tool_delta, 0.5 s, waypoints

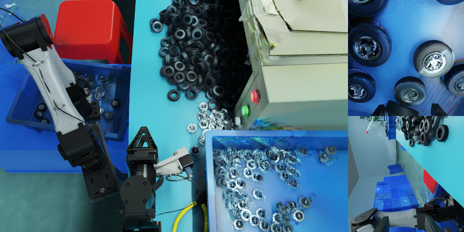R -70 613 204, -3 20 98, 0 98 -20, 39. L -324 972 390, 1 100 -1, 98 -1 20, 49. Camera 744, 0 92 38, 100 0 0

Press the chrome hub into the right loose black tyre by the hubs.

R499501500500501500501 L499501400500500500501
